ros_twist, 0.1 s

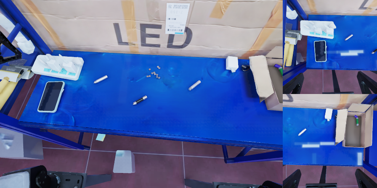R 274 -357 306, 45 -1 -89, 0 -100 1, 95. L 278 358 310, 48 0 -88, 0 -100 0, 95. Camera 60 4 556, 46 6 -89, 6 -100 -4

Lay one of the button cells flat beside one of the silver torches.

right_twist: {linear: {x: 0.000, y: 0.000, z: 0.000}, angular: {x: 0.00, y: 0.00, z: 0.00}}
right_gripper: {position: 0.095}
left_twist: {linear: {x: 0.012, y: -0.027, z: -0.011}, angular: {x: 0.00, y: 0.00, z: -0.06}}
left_gripper: {position: 0.054}
